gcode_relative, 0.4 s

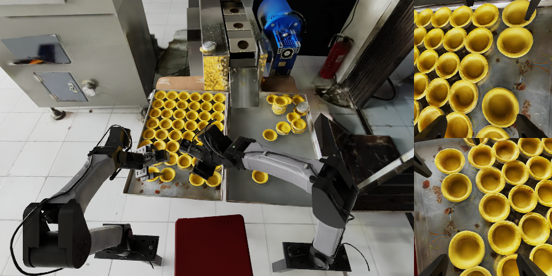R 274 92 106, 24 55 -80, 95 -30 7, 76. L 270 231 96, 32 -61 -72, -95 -17 -27, 75. Camera -101 30 814, 57 4 -82, 5 -100 -1

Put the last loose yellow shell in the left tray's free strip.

T1 G91 G1 X63.0 Y-84.6 Z-7.7 A-2.7 B-2.8 C5.7 S76.3
T2 G91 G1 X-0.9 Y-106.6 Z0.9 A-3.4 B5.5 C-0.5 S75.8
